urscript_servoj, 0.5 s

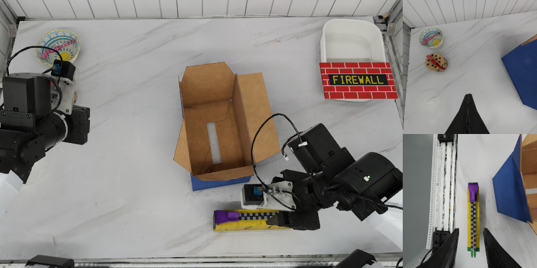R joints 34 63 57 -69 -25 -53, 131 -131 159, -6 47 -88, 100 2 -5, 44. L joints -7 68 61 -43 2 2, 324 257 199, 62 -12 -77, -18 -98 1, 0. Camera -7 6 846, 40 0 -91, -1 -100 0
servoj([0.5961, 1.1038, 0.9862, -1.2127, -0.4332, -0.9267]) # right
rq_move(135) # right
servoj([-0.1181, 1.1865, 1.0640, -0.7523, 0.0431, 0.0349]) # left
rq_move(255) # left

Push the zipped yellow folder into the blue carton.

servoj([0.6195, 1.0835, 0.9471, -1.1615, -0.3940, -0.9312]) # right
rq_move(133) # right
